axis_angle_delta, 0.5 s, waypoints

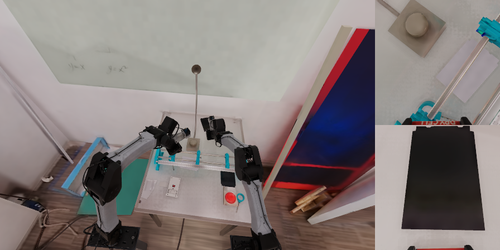R 622 -130 14, 66 19 -72, 28 -96 0, 43. L 404 69 141, 31 -36 -88, -83 -56 -7, 43. Camera -64 -4 883, 65 3 -76, 7 -100 2

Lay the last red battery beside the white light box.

right position: -0.1 0.0 -0.1; rotation: -0.17 0.25 -0.95 0.8; gripper: 3.8
left position: -6.8 -2.8 3.8; rotation: 0.12 -0.30 -0.95 18.3; gripper: 3.8
